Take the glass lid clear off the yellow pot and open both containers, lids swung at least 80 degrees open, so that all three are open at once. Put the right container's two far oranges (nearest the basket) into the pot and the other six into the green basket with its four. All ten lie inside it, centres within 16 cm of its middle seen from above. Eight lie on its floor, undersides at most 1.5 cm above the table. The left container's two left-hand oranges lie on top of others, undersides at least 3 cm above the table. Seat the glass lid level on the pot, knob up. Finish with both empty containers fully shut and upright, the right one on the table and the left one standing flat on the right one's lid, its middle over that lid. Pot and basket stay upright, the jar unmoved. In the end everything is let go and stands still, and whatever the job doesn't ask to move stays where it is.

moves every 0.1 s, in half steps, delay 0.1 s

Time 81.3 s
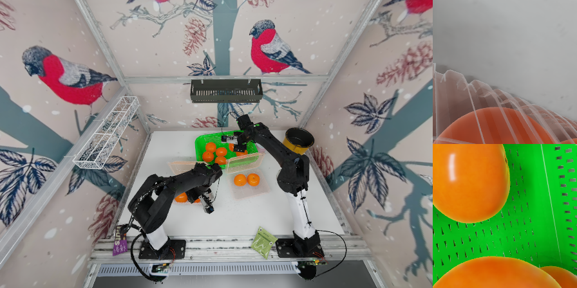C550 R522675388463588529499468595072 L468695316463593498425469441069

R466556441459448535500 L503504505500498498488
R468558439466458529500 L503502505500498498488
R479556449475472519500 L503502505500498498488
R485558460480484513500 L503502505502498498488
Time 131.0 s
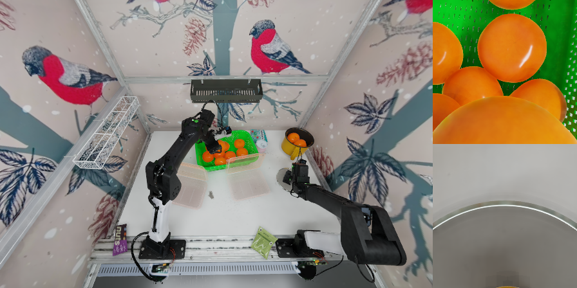C550 R606691349533573560588499453044 L501657373542588524530511405071

R500504498 L494500501509526507500
R500504498 L494500499504514503500
R500504498 L494500499502508502500
R500504498 L494500497
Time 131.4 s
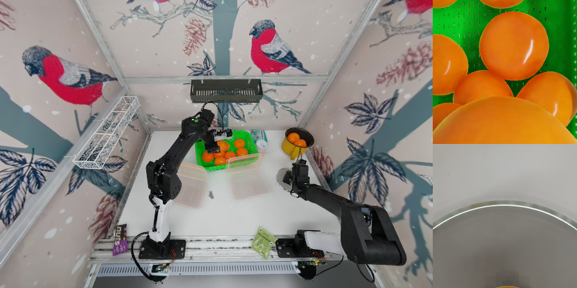C550 R606692349533573560588499453044 L501657373542588524517518403071

L494500497
L494500497
L494500497
L494500497
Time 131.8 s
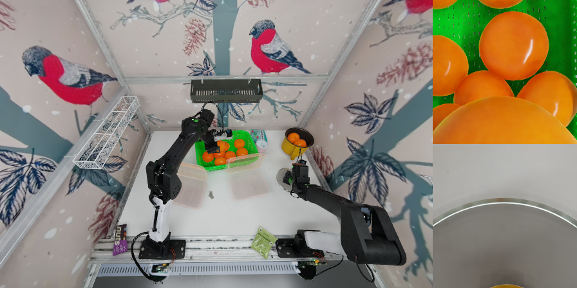C550 R606692349533573561589499454044 L501657373542588524516518403071

L494500499
L494500499
hold
hold
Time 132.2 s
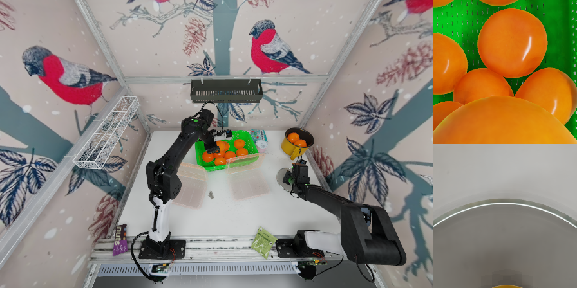C550 R606692349533573561589499454044 L500657373541588523515518403071

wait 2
R500504500500500500494 L513516508
R500506500500500500494 L528530518
R500512500500500500494 L550554531
R500514502 L567570542
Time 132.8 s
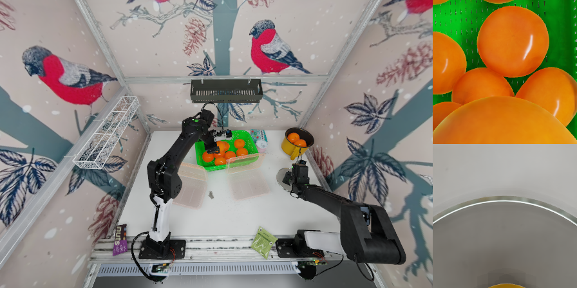C550 R606693349533573560589499454038 L501661375541589522515517403071

R500514502 L564572535
R499514504 L550568529
R499512504 L527554522506496497500
R499510506 L514554516505496497500
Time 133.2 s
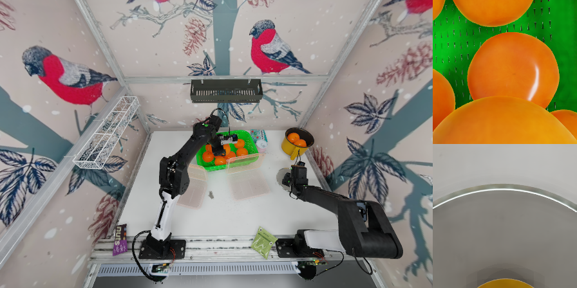C550 R606696349533573560589499454036 L510672378542589520513516402071

R498512500 L507550511504496499500
R499514496 L507538511504496499500
R499514494 L507518511506496497500
R497514492 L507506511506496497500
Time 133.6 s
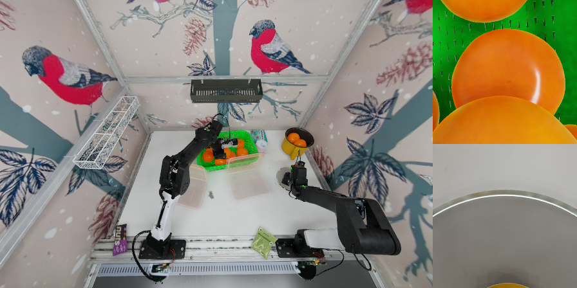C550 R606696350533571562589500453036 L510680379542589520513516402071

R497514490494500501494 L503502505504496499521
R497514490494500501494 L502498502502496500521
R497514490494500501488 L502498500502496500513
R497514490494500501488
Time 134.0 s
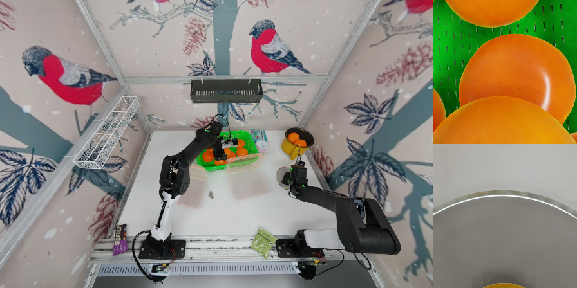C550 R607696350533570563588500453029 L510680380542588521513517402091

R497514490492500501488
R495514489492500501488
R496514487492500503490
R498514488492500501491
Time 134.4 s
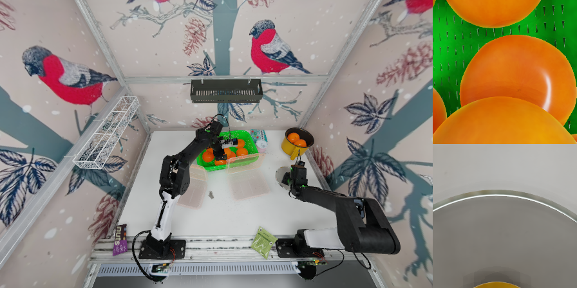C550 R607696351533570563588500453017 L510681380542588521514517402091

R498514488492500501494 L498496500
R496514487492500501494 L500492500
R496514487492500501504 L500490500
R498514488492500501500 L500488500
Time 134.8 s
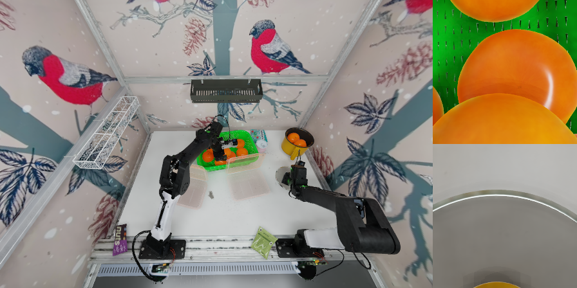C550 R607696351533570563588500453017 L510682380541588522515517403091

R498514488492500501500 L489466494
R498514488492500501500 L479442489
R498490488492500501500 L462408481
R498468488492500501500 L445382474
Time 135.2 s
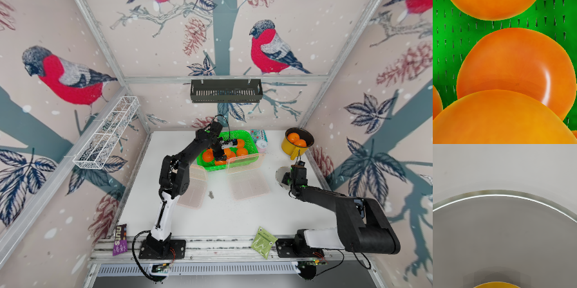C550 R607696350533570563588500453017 L509679379541589521516516403091

R497436490494500501500 L417362486
R499406496 L398356492
R506364517508506499500 L406382491
R510336532517512496500 L422414479494508499500
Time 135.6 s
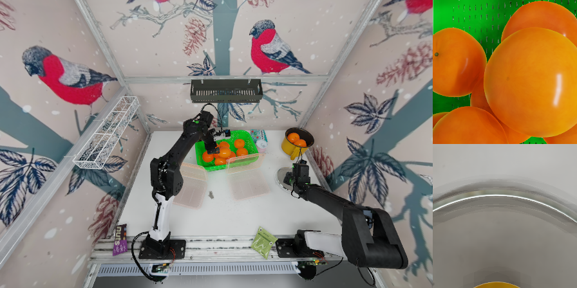C550 R607686349533573560589498454017 L494658382541587528520522404091

R517336539517518494500 L460456468490510501500
R525348536515522492500 L486488468488512500500
R536378547503526490500 L502518472486510500500
R544402563491530491500 L505522478488508500500
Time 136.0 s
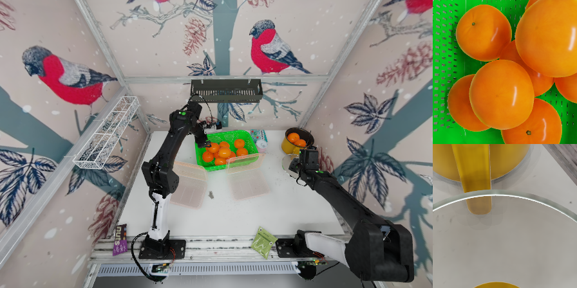C550 R609663357539567563585501447017 L488650380541587527519521404091

R550412592487534494500 L508518487490508499500
R554408605486536498500 L506516489492508499500
R556398603494536499500 L508514489492508499500
R557392595498534500500 L507512493494506499500
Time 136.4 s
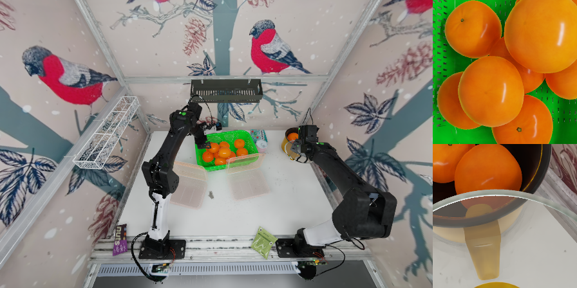C550 R615651378546572553578497437017 L488651379541588526518520404091

R550408576498532502500 L509512493494506499500
R545424567498528502500 L507512495494506497500
R536452545496524501500 L509512495494506497500
R532470531494520499500 L509512495494506497500
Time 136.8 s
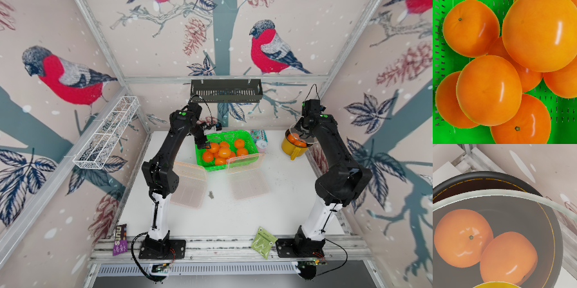C550 R622638396550571549570501429017 L488651379541588525518520404091

R528502518494516499500 L509512495494506497500
R526522518496512497500 L509512495494506499500
R523540511496510497500 L509512495494506499500
R520542519501508496500 L507512495496506499500
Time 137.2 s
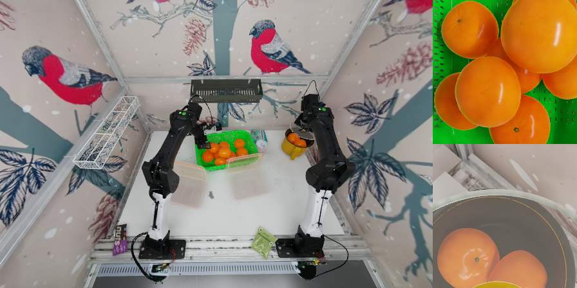C550 R624643400550574544567498426017 L488651379541588525518519403091

R514524516505508495500 L505510495496504499500
R512504516509506495500 L505508495
R510484514511506495500 L505508495
R511474510511506493500 L505508495
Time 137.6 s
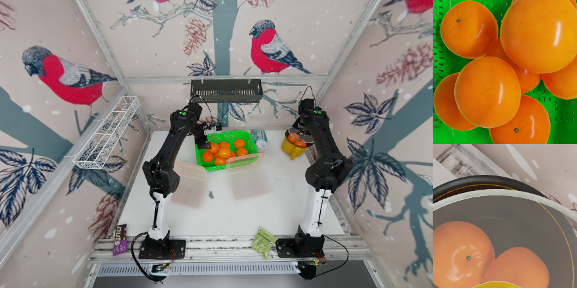C550 R625649401550576542567497426017 L488651379541588525517519403091

R509476507511506495500 L505508495
R509476507511506495500 L505508495
R509476505509506495500 L505508495
R509478505509506495500 L505508495
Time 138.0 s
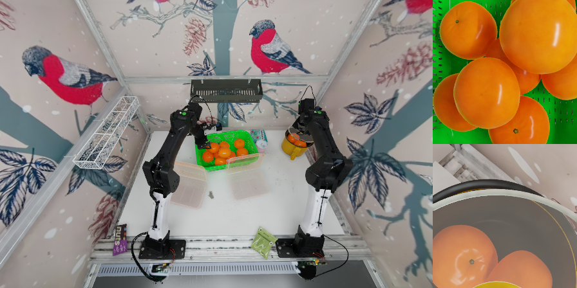C550 R625649402550575542567497426017 L488651379541588524517519403091

R510478503509506495500 L503508496
R510478503509506495500 L502508498
R510478503509506495500 L502508498
R510478503507506495500 L502508498
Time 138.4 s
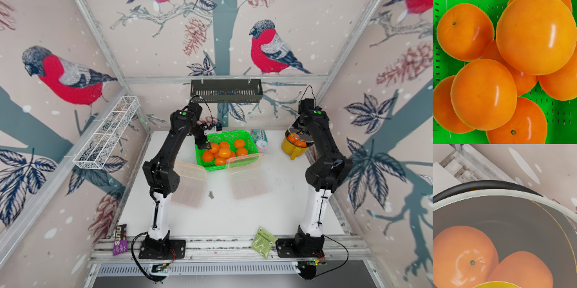C550 R625649402550575543567497426017 L488651378542588523516518403091

R510478503507506495500 L502508498
R510478503507506495500 L500508500
R510478503507506495500 L500508500
R510478503507506495500 L502508500
R508478503507506495500 L500508500
R508478503507506495500 L500506500
R508482501507504495500 L500506500
R506484501505504497500 L500506500
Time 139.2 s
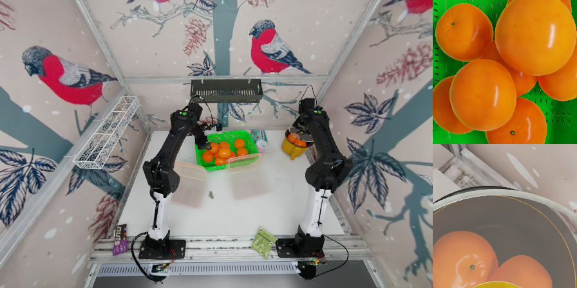C550 R626648402552574543565498424017 L489652378542588523516518403091

R504486501 L500506500
R504486501 L500506500
R504486501 L500506500
R504486501 L500506500
R504486501 L500506500
R504488501 L500506500
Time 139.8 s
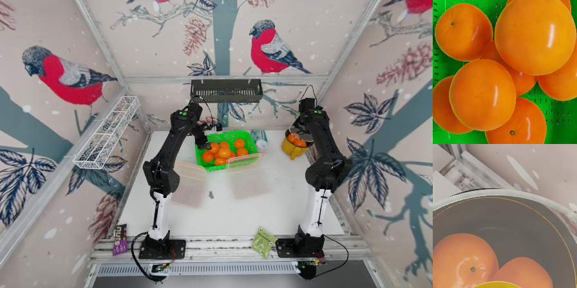C550 R626647402552573543565498424017 L489652378542588523516518403091

R502490498 L500506500
R502494498 L500504500
R502494498
R502494498
R507510507 L490484486
R512526518 L480466473498500498500
R517536525 L463444434493496495500
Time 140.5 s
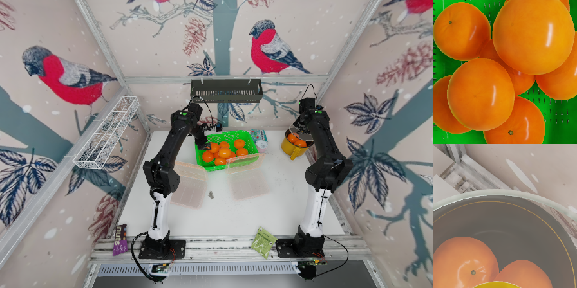C550 R626647403553573544565499424017 L488652377542588521515516403091

R518544527 L448418398491492493500
R515540522 L434394367491486491500
R511534520 L432378355498484488500
R506528515 L439396358496484487500
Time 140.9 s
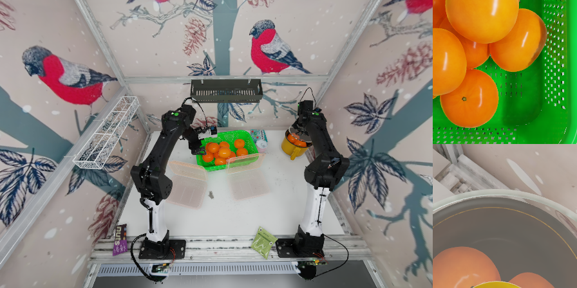C550 R629654406553573542564499423017 L480643360543589516519509402091

R504528515 L446424369491484489500
R503530510 L459466401487488492500
R503526508 L470494425482492496500
R501524506 L482522455486494496500
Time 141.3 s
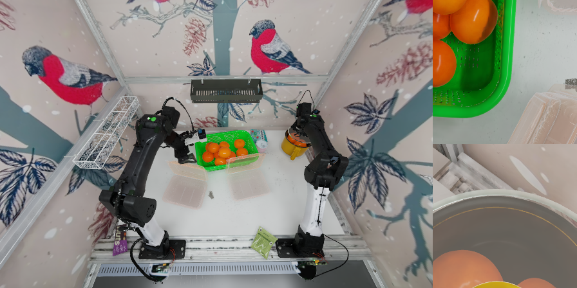C550 R629658407553573542563499423017 L473635345546588515524504403091

R501518506 L489538474492496497500
R501508504 L494522487
R501498504 L496494499510496497500
R502492502 L497474506515496496500
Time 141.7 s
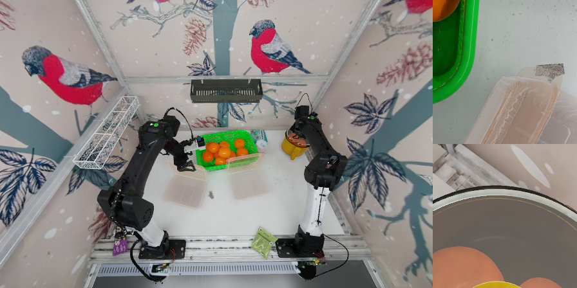C550 R629662408553574542564498423017 L472644340545589507525494403091

R502490502 L496472501513496496500
R502492500 L496476497508498497500
R502492500 L495478495508498497500
R502492500 L495478495508496497500
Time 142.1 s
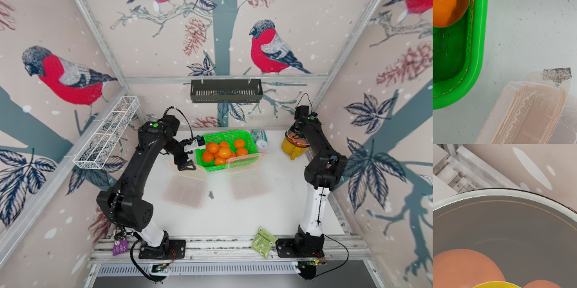C550 R629662408553573542563498423017 L472643341546588509525496403091

R502492498 L495478495508496497500
R502492498 L495478495508496499500
R502492498 L495478495508496499500
R500492498 L495478495508496499500
R500492498 L495478495508498499500
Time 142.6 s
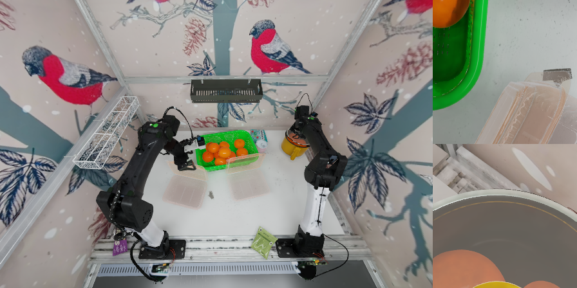C550 R629662408553573542564498423017 L472643341546588509525496403091

R500490498 L495478495508498499500
R500488500 L495478495506498499500
R500486500 L495478495506496499500
R500486500 L495478495506496499500
R500486500 L495478495506496499500
R500488500 L495478495506498499500
R500488500 L495478495506498499500
R500488500 L495478495506498499500
R500486500 L495478495506496499500
R500486500 L495478495506496499500
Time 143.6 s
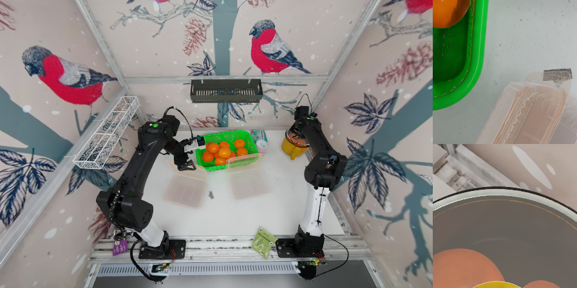C550 R629663408553573542564498423017 L472643341546588509525497403091

R500488500 L495480495506498499500
R500488500 L496486497
R500488500 L496488499
R500488500 L496488499
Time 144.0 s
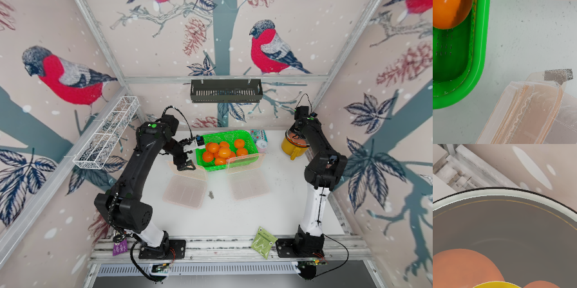C550 R629662408553573542564498423017 L472642340546588510526498403091

R500488500 L496490499
R500494498 L493512491
R500502498 L488534482
R500506498 L488554474
R500500498 L489560476506498499500
R498502498 L490546472510500497500
